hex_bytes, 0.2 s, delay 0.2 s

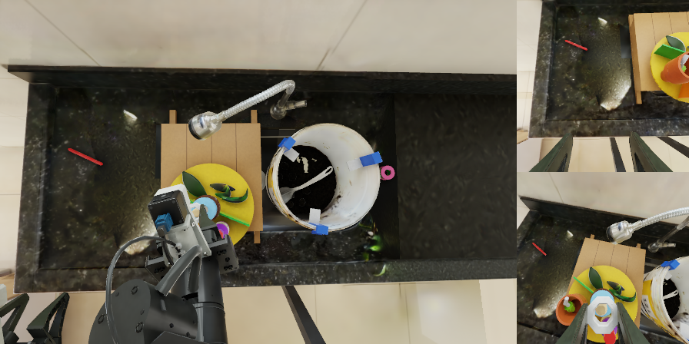R -74 382 -34, -18 71 68, 97 0 26, 30. L -317 430 -173, 0 82 57, 100 0 -1, 60. Camera 692, 6 99 8, 100 -6 0

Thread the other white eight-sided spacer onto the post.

7B57F083A80581A7F1FFF8008008008008008005AC
